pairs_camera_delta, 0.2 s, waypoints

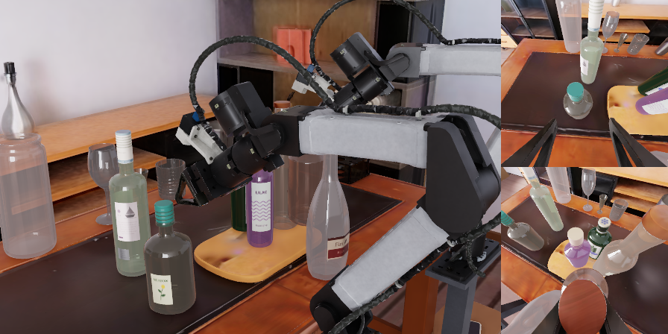R 123 -74 1147, -72 57 41, 25 -33 91, 31. L -95 42 927, -62 40 68, 62 -28 73, 70. Camera 594, -1 -94 -34

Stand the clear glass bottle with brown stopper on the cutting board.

R: position x=-14 y=+6 z=+2 rotation rx=+0.0 ry=-0.8 rz=+1.2 grip=-31 | L: position x=-4 y=+21 z=-3 rotation rx=-2.5 ry=-1.4 rz=-3.2 grip=+1
